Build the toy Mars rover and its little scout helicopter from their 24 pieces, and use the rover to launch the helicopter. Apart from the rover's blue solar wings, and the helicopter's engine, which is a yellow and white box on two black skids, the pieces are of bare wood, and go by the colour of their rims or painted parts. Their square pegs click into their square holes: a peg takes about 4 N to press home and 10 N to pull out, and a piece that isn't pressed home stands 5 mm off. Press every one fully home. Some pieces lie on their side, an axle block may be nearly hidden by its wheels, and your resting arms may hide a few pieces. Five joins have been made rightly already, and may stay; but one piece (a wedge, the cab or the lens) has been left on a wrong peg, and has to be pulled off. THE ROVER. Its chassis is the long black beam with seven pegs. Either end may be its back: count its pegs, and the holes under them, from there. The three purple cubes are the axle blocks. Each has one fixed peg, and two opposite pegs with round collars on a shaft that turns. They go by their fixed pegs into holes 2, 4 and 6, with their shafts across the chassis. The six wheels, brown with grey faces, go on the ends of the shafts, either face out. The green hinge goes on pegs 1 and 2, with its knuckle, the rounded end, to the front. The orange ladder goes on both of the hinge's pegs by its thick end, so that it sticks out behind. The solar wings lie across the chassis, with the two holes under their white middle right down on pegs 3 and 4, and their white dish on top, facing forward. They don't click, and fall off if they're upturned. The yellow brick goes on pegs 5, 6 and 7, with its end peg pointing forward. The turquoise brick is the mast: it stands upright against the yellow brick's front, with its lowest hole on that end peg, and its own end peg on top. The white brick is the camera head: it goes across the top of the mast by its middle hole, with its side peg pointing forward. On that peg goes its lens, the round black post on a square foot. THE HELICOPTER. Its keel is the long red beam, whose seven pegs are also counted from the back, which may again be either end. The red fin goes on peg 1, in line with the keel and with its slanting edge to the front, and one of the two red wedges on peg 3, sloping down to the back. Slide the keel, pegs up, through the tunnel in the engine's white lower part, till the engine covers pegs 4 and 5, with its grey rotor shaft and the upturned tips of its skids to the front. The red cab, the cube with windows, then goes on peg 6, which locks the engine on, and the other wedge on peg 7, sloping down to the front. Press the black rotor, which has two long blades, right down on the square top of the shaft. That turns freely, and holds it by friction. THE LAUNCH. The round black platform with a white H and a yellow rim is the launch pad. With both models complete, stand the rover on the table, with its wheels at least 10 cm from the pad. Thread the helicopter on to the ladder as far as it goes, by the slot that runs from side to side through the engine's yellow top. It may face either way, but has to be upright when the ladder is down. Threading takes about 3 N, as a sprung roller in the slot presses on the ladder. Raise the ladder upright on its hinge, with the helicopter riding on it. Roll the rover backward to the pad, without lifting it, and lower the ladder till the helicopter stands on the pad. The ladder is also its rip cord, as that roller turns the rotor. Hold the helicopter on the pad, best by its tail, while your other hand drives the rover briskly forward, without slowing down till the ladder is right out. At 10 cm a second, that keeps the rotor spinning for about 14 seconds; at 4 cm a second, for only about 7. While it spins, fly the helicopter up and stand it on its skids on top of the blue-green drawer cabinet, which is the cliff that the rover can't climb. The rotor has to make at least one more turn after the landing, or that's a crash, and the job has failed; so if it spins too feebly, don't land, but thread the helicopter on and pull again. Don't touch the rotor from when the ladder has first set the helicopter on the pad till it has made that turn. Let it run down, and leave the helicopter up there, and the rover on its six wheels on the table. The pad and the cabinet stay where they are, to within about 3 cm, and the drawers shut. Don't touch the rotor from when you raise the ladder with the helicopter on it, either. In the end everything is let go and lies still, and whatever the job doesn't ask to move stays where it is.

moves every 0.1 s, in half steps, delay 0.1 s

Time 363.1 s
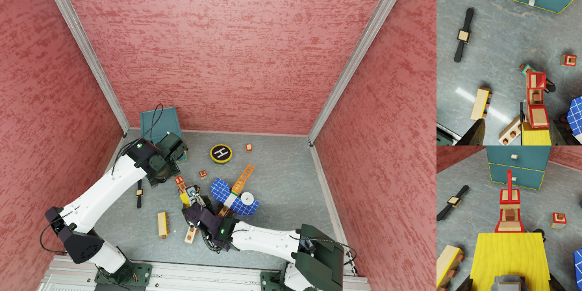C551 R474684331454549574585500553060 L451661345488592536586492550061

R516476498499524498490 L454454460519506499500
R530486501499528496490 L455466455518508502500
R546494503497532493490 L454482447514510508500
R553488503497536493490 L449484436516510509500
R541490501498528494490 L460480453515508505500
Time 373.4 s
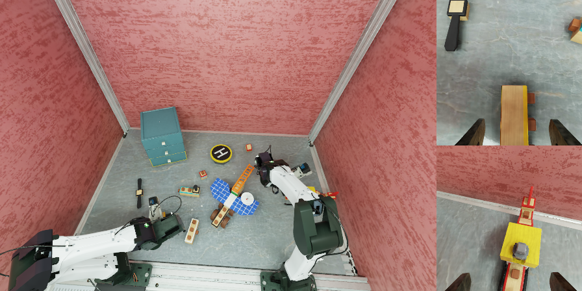C551 R586686351582554520525497403074 L442709322484577562597500525061

R415466524473454508500
R431472522481466507500
R429478521481468507500
R426482520481468507500
R424486521483468507500
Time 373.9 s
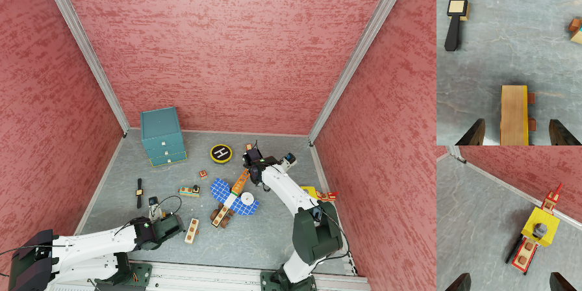C551 R570679355571561534552487415074 L442709322484577562597500525061

R419492523483466507500
R415502524481466505500
R416504526481468505500
R411512530481468505500
R410516528481468505500
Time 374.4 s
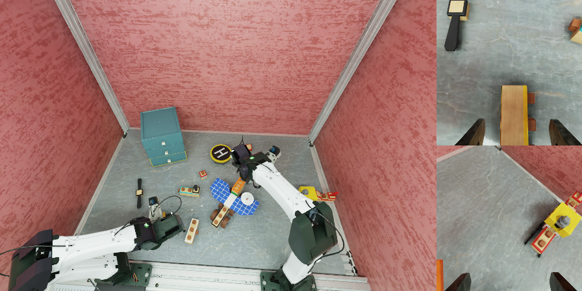C551 R555676359561567543568485428074 L442709322484577562597500525061

R408516529481468505500
R406518530481466505500
R405520531481466505500
R406524528482466505500
R402528529482466505500
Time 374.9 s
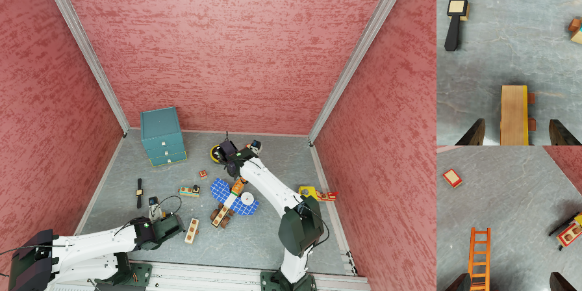C551 R538676364548573548582483445074 L442709322484577562597500525061

R402530529482464505500
R403530531483466507500
R404534529483464507500
R402538529483464507500
R406538528483464507500
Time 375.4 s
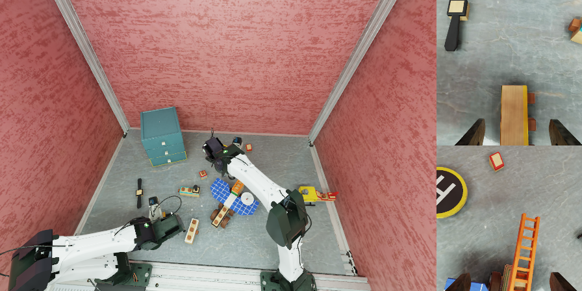C551 R521679368534579551592482465074 L442709322484577562597500525061

R404544529484464508500
R402546529484462508500
R411546526486464508500
R408550527485462510500
R406554528485458510500
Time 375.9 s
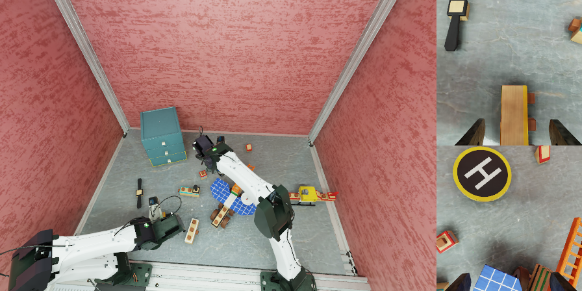C551 R506684372520585549598484487074 L442709322484577562597500525061

R416548526487464510500
R418558526485460510500
R418564526485458510500
R433554522487466511500
R439558519489466511500
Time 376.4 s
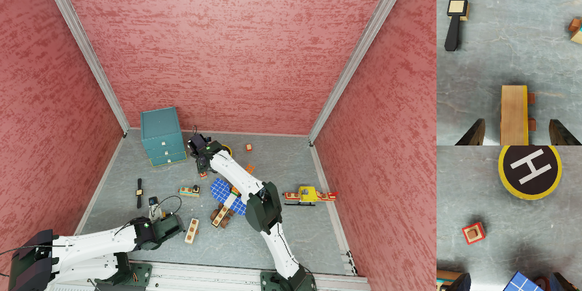C551 R494691376506590543599488510074 L442709322484577562597500525061

R446556517489466511500
R448554520490466513500
R456550519493474509500
R465548520493476509500
R473542519495480510500
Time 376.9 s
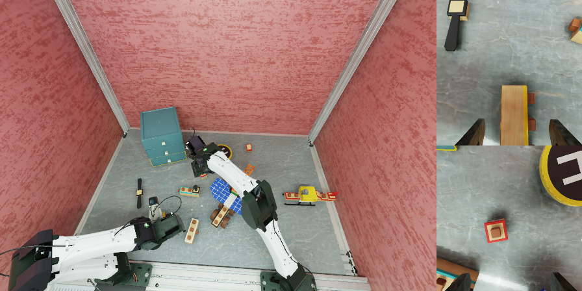C551 R487699376495593536595494530074 L442709322484577562597500525061

R476540522495482510500
R479542519495484508500
R482548515494484507500
R484554513493484505500
R484556513493484505500
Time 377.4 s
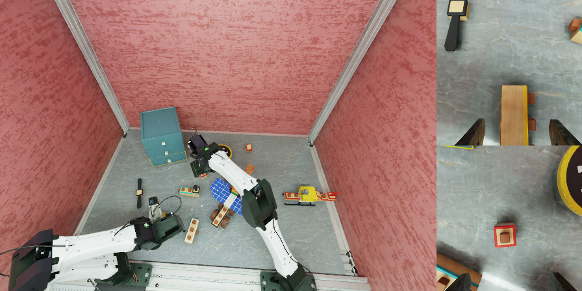C551 R485700377488593534592498538074 L442709322484577562597500525061

R487554511493488505500
R489550511493492503500
R491544510494496502500
R492540512
R492534512
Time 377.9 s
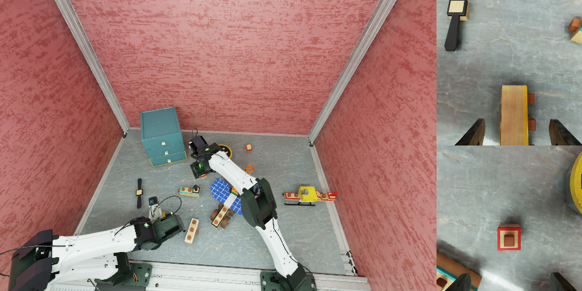C551 R484703377486594531590499543074 L442709322484577562597500525061

R492532512
R494528511
R495516508
R494500507
R496490506
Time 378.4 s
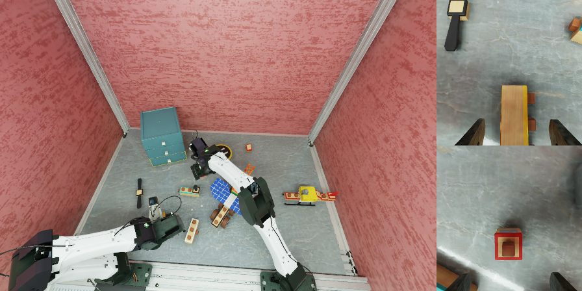C551 R484708378486595529590500543074 L442709322484577562597500525061

R497492503
R499492503
R500494500
R500496500
hold
R500496500
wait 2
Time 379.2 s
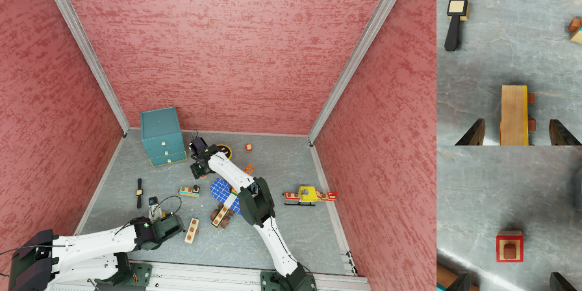C551 R483707379485594530590500544074 L442709322484577562597500525061

hold
R501500497500500500476
R501500497500500500476
R501500497500500500487
hold
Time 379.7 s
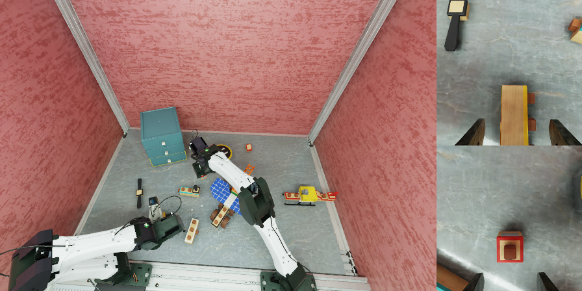C551 R483707379485594530590501544050 L442709322484577562597500525061

hold
hold
hold
hold
R499496498
R500494500
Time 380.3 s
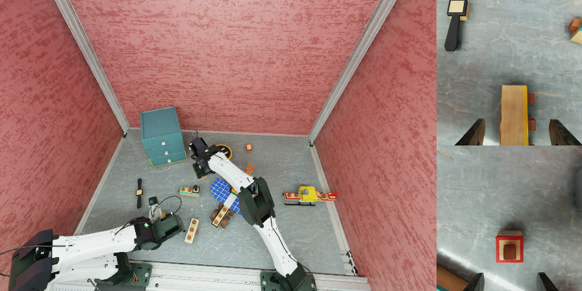C551 R483708378485594530590500544050 L442709322484577562597500525061

R498492501
R500492500
R500494500
R500494500
R500494500
R500494500
R500494500
R500494500
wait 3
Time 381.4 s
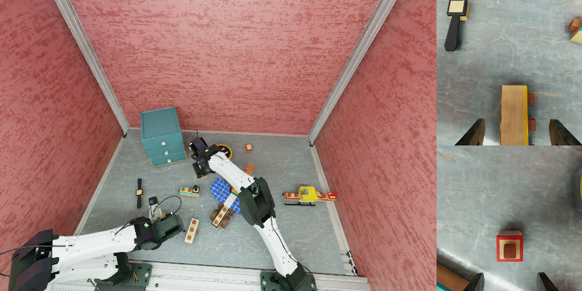C551 R483707379485594530590501544050 L442709322484577562597500525061

hold
R497518503
R495536508
R495536508
R495546510
R495554510
R495562510
R498560507
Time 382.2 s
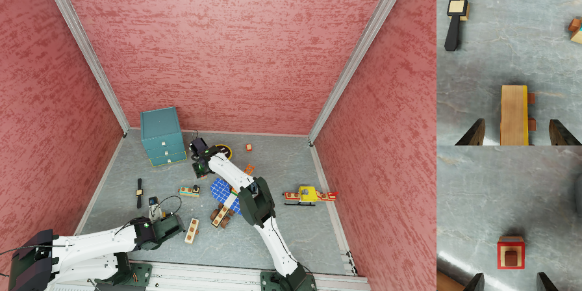C551 R482708380483593533590501544050 L442709322484577562597500525061

R498566507494502496500
R501570504493502494500
R501574504492502495500
R501574504492500495500
R501574504492500495500
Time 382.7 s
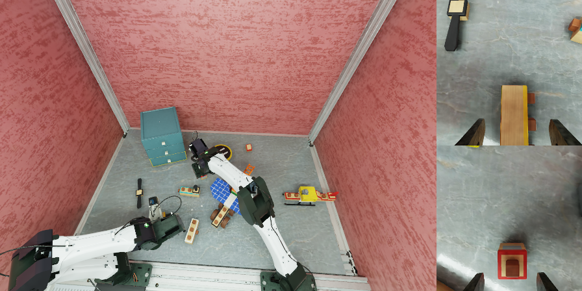C551 R481711381482593533590501544050 L442709322484577562597500525061

R501572504493502494500
R503566503493502494500
R504560500493502494500
R506556500492500495500
R506556498492500495500
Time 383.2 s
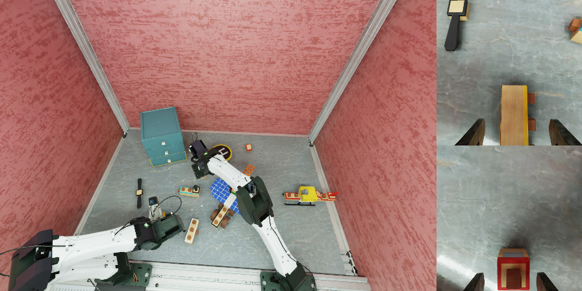C551 R481713382482593533590501544050 L442709322484577562597500525061

R506556498492500495500
R506556498492502495500
R506550498493502494500
R506530498
R503508501
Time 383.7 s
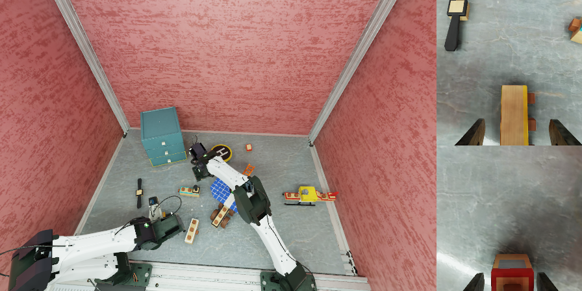C551 R482720381485594530590500544050 L442709322484577562597500525061

R499494503
R499492503
R498494501
R500494500
R500494500
R500494500
R500494500
R500494500
R500494500
R500494500500500500460
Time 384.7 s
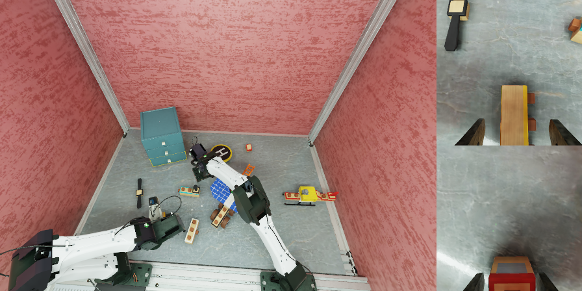C551 R482721381485594530590500543050 L442709322484577562597500525061

R500494500500500500460
R500494500500500500470
R500494500500500500471
R500494500500500500470
R500494500
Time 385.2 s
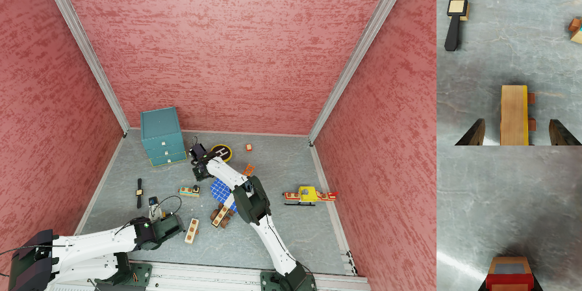C551 R482721381485594530590500543031 L442709322484577562597500525061

R498494501
R497494503
R497494503
R497494503
R499498503
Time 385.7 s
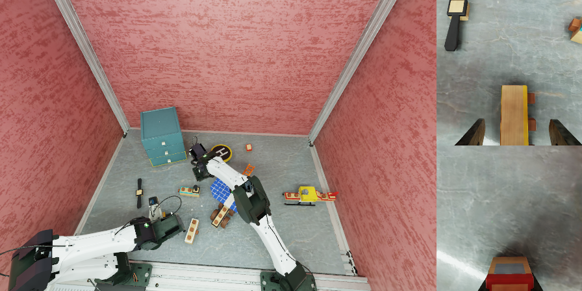C551 R482720381485594530590500543031 L442709322484577562597500525061

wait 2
R498476501
R498454501
R504426499501514502490
R512412491498530501490
R533412481495544498490
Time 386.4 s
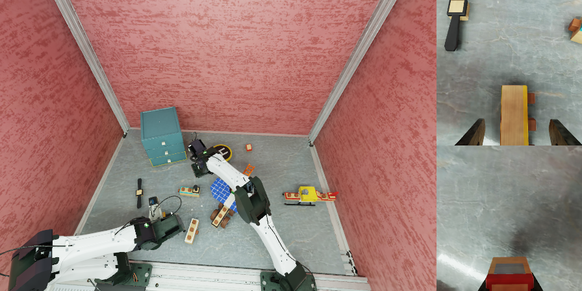C551 R481712383484593532591502541031 L442709322484577562597500525061

R551414476494552496490
R571430466493554492490
R582430464493556492490
R589426465498554494490
R595430469500554496490
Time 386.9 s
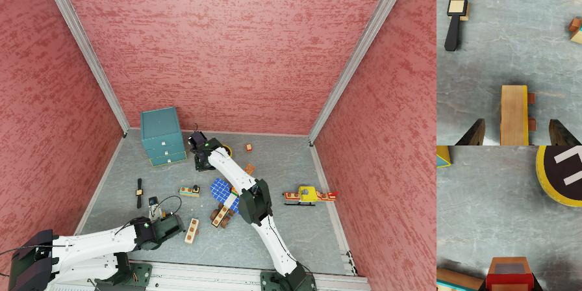C551 R488697379493594532599503512031 L442709322484577562597500525061

R583450476500544496490
R583466476500540494490
R586478473498540494490
R581486471495536493490
R586478473500538494490
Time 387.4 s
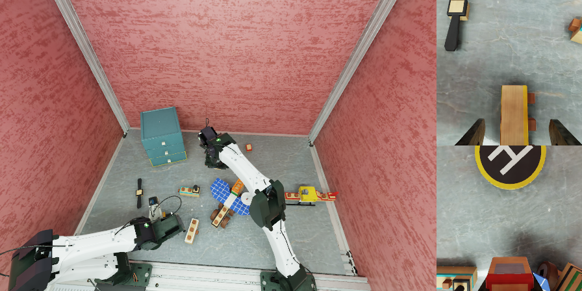C551 R503688375502595532599503486031 L442709322484577562597500525061

R589476474502538495490
R587480470500536494490
R591482473502536495490
R592486473502536495490
R593492468500536494490
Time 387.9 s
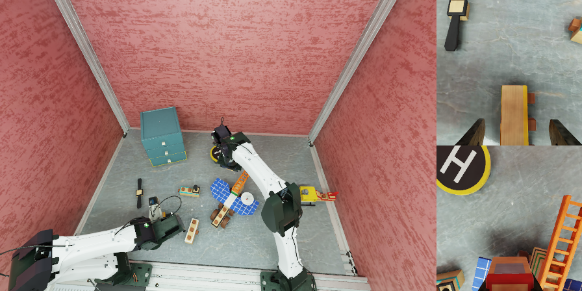C551 R518683370509595530593503464031 L442709322484577562597500525061

R592492473502536495490
R592496473502536495490
R592500471502536493490
R592502473502536493490
R592506473502536493490
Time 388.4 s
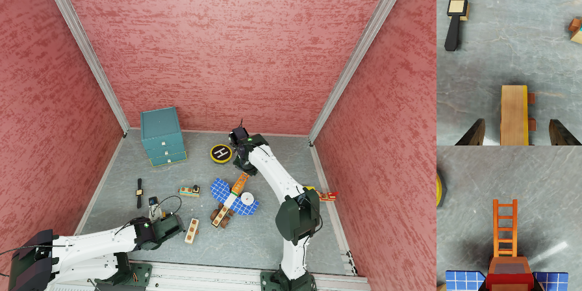C551 R535682365515595526582502443031 L442709322484577562597500525061

R590508472502534493490
R592510471502536493490
R592512471502536493490
R583514472502534493490
R585518471500536494490
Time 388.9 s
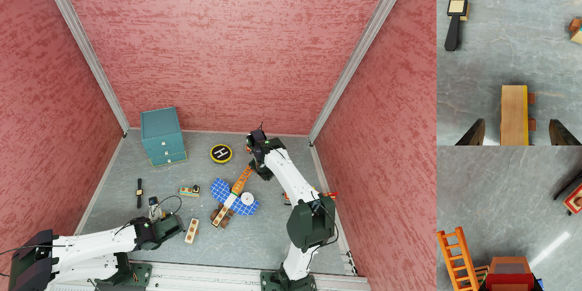C551 R552683360521595522567502425031 L442709322484577562597500525061

R585522469500538494490
R575522473500532494490
R576528470499536492490
R579530471499538492490
R565526475499532492490
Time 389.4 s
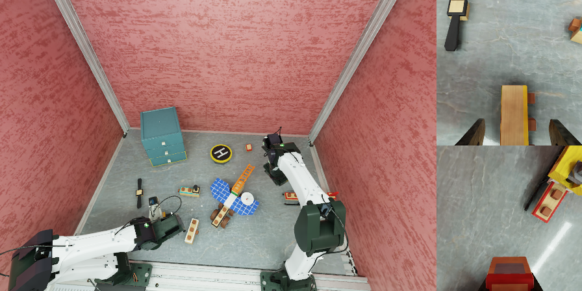C551 R567687356525595516547502412031 L442709322484577562597500525061

R565532473500536494490
R561534474500536494490
R551530476500530494490
R545532478499532492490
R535534480497530493490
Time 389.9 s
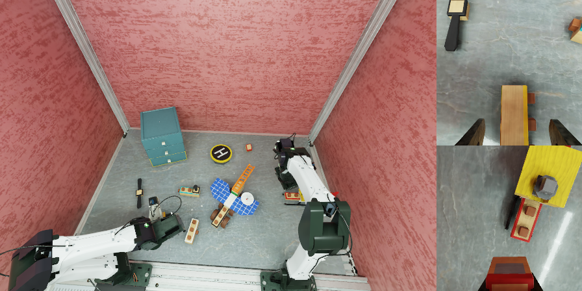C551 R578692352528596510526502404031 L442709322484577562597500525061

R534538478495530493490
R531536480493524492490
R524540480491522493490
R519544482491520493490
R518546480489518494490
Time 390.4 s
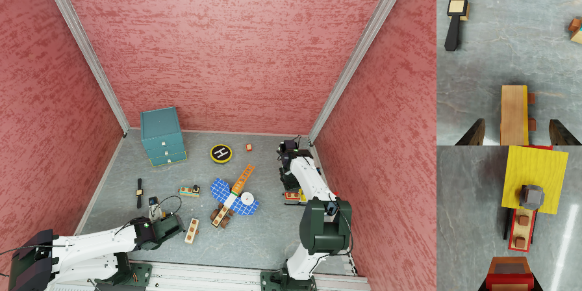C551 R581695352529595509511506401031 L442709322484577562597500525061

R517546478488518492490
R517544478488518492490
R517544478488518492490
R515540479486514492490
R515534479486510492490
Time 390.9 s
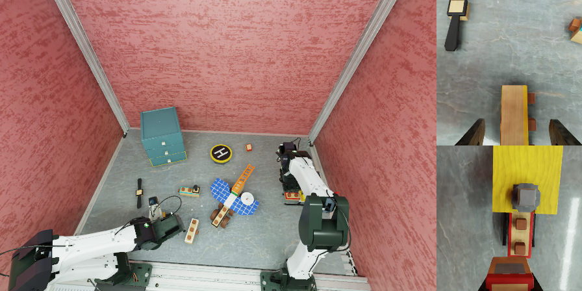C551 R582699352529595506500506400031 L442709322484577562597500525061

R515528477486506492490
R513524478489504494490
R513522478488502492490
R513522478486502492490
R510518481489500494490
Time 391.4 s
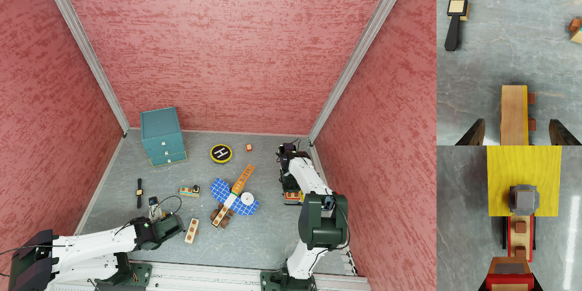C551 R583701352530595504497505400031 L442709322484577562597500525061

R507514484492500495490
R504506488495500498490
R502500495
hold
hold
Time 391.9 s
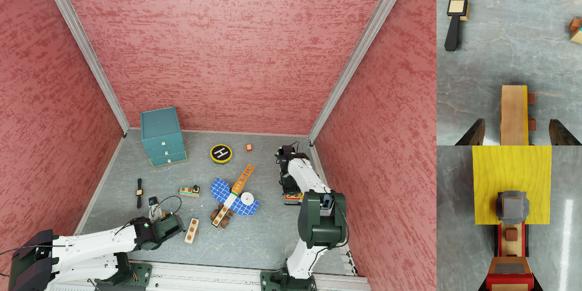C551 R584703350533594500497501400031 L442709322484577562597500525061

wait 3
R509504501
R517506500
R522508500
R515508501
R510506505
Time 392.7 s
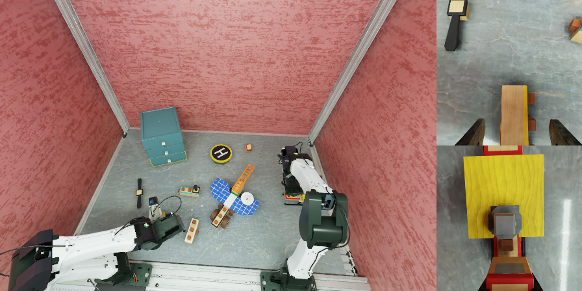C551 R587703349533594499495500400031 L442709322484577562597500525061

R510506505
R513506506
R515508505
R514506508
R507504508
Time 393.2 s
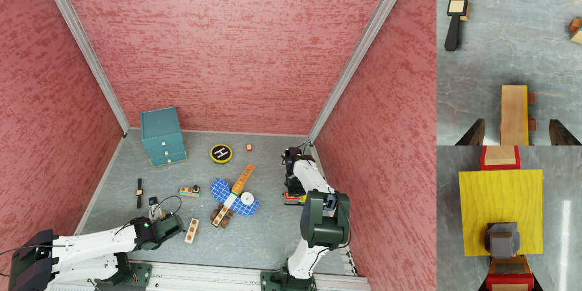C551 R590705348533594498495500400031 L442709322484577562597500525061

R501502508
R497504508
R497504508
R496504506
R496502506
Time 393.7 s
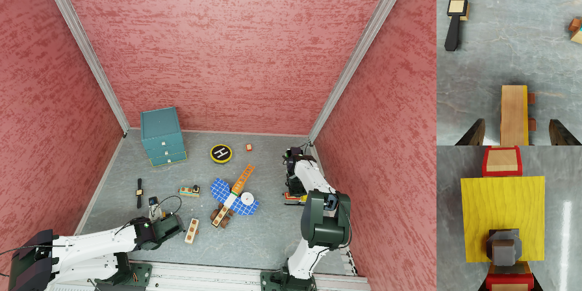C551 R591705348533594499495501400031 L442709322484577562597500525061

R498502505
R498500505
R497500503
hold
hold
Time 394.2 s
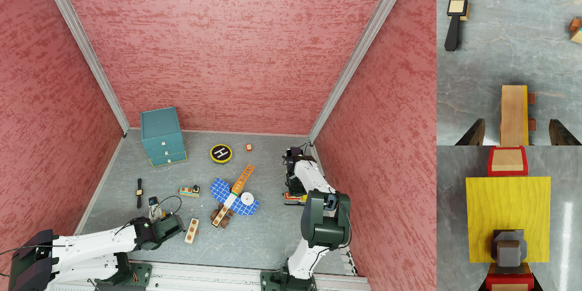C551 R591705349533594500497501400031 L442709322484577562597500525061

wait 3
R502504499
R508506499
R508508499
R507506502
R507504502
R504504500
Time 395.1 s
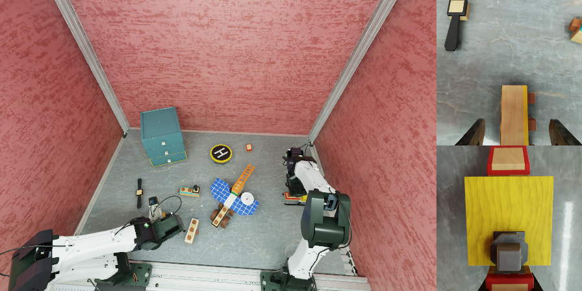C551 R591706349533595500497501400031 L442709322484577562597500525061

R506504498
R506504498
R506502498
R504502500
hold
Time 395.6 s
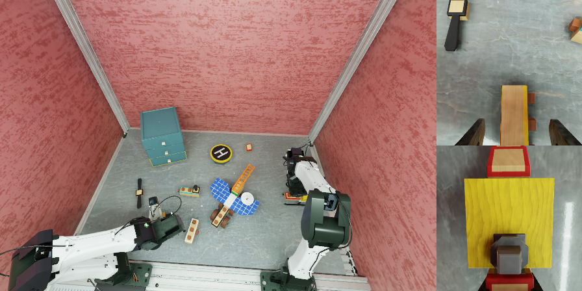C551 R592706349533595501497502400031 L442709322484577562597500525061

hold
hold
R501500502
R501502502
hold
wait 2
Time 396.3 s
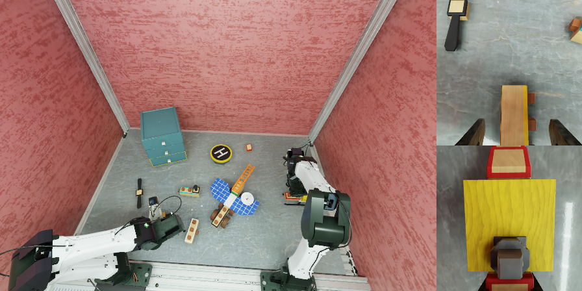C551 R592707349533595500497501400031 L442709322484577562597500525061

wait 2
R499504498
R499506498
R499506498
R500506500
R500506500
R500506500
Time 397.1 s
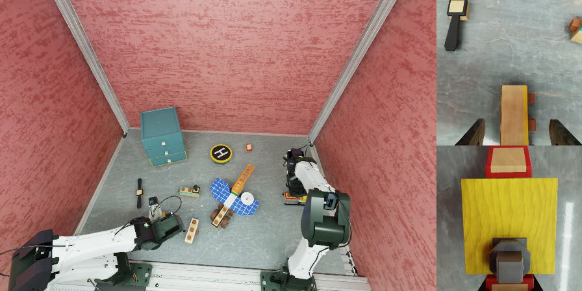C551 R592707349533595500497501400031 L442709322484577562597500525061

hold
hold
hold
R495516491495498504490
R489528487492498507490
R489530487492498507490
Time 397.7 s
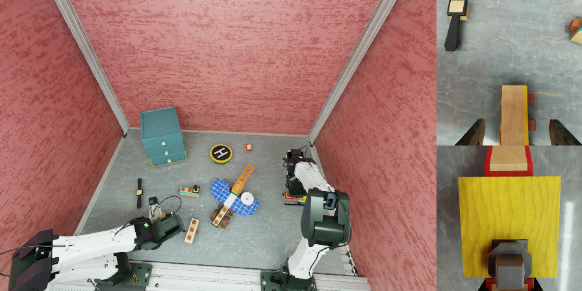C551 R592708349532595500497501400031 L442709322484577562597500525061

R485536482489498511490
R481538479487498511490
R483536479487500511490
R483534479487500511490
R483534479487500510490
R490522485491500505490
R497508493496500501490
R497508493
R495510491
R495510491
R495510491
R495510491
R495510491
R495510491
R495510491
R495510491
R495510491
R495510491
R495510491
R495510491
R497504497498500501515
R500500500500500500515
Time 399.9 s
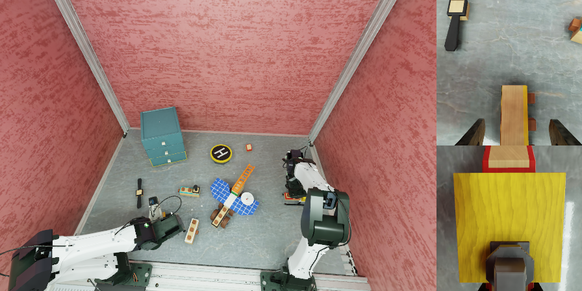C551 R592709349532595500498501400031 L442709322484577562597500525061

R500500500500500500514
R502492506
R504488509
R505488509
R505488509
R505488509
R505488509
R505488509
R505488507
R505488507
R505488507
R503488507
R503490507
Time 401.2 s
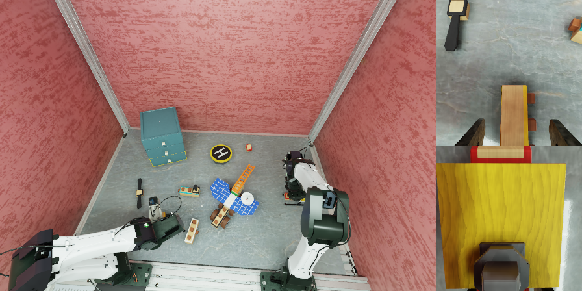C551 R591711348531595499498499400045 L442709322484577562597500525061

R503492503
R501494502
R500496500
R500496500
hold
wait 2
